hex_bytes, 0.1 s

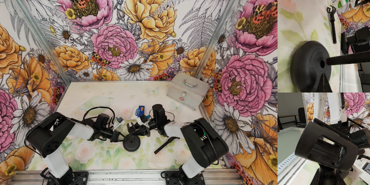R -35 636 264, -94 6 -34, -34 1 94, 24. L -83 756 267, 91 39 -17, 25 -81 -53, 0. Camera 797, 0 76 65, 100 0 0

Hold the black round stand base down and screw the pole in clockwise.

7D8805804800800800CFA800800800800800800FFF
